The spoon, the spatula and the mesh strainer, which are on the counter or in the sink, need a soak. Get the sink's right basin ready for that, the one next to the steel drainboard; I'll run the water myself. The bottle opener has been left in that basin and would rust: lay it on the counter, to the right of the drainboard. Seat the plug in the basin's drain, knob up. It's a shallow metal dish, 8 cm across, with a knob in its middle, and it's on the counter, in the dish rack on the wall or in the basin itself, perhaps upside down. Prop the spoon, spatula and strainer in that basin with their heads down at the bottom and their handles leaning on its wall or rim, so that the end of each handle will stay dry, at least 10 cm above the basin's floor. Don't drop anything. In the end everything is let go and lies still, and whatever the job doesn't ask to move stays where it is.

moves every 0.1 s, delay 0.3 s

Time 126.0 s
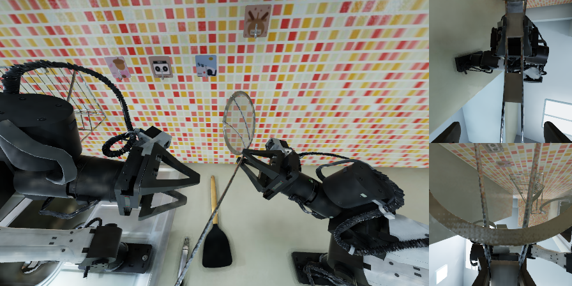C543 R509557303413472541471596504026 L486555280592538507539408495078

R502491499503500504490 L520490504502499491500
R502491498503500504490 L519488504502499491500
R503491498503500504490 L518488504502499491500
R503490498503500504490 L517487504502499492500
R502491498503500504490 L517486504502499492500
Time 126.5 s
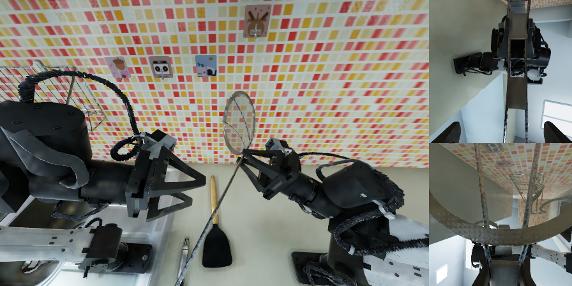C543 R509557303413472541471596504026 L488557281593537507538407496078

R502492498503500504490 L516486504502499492500
R502491498503500504490 L516485503502499492500
R502491499503500504490 L516485503502500492500
R502491499503500504490 L516485503502500492500
R502491498503500504490 L516485504502500492500
R503490497503500504490 L516485504502500492500
R503490498503500504490 L516485503502500492500
